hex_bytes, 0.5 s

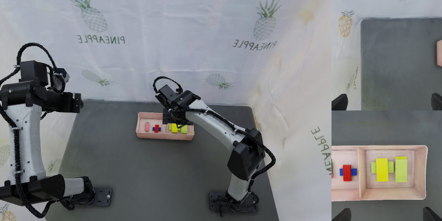R 64 762 424, 5 94 33, 100 -3 -6, 79. L -354 619 405, 3 89 46, 100 -1 -5, 93. Camera 926, 1 85 52, 100 -2 0

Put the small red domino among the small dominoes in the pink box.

7FE8CB7AB80483D805001800800800800800800000
